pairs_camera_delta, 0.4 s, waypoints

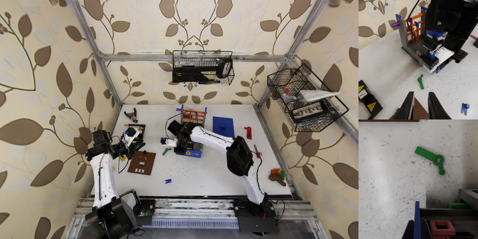R -9 189 887, -24 58 78, 17 -77 62, 6. L -187 117 740, 71 -17 68, 62 61 -50, 20. Camera 889, -1 -63 -78

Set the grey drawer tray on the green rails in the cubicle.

R: position x=+1 y=-9 z=+7 rotation rx=+0.3 ry=+0.0 rz=-0.1 grip=-6 | L: position x=+0 y=+0 z=+0 grip=+1
